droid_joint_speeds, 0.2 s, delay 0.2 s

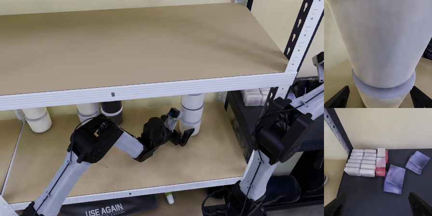R joints -64 92 94 -59 -49 -49, 276 -592 298, 84 0 -54, 0 -100 -1, 95. L joints -54 142 80 52 1 0, 377 -203 51, 57 -80 -17, -82 -58 0, 94. Camera -346 -19 880, 71 -9 -70, -13 -99 0

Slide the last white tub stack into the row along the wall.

[0.00, 0.00, 0.00, 0.00, 0.00, 0.00, 0.00, 0.00, 0.05, 0.10, -0.06, -0.01, 0.00, 0.00]
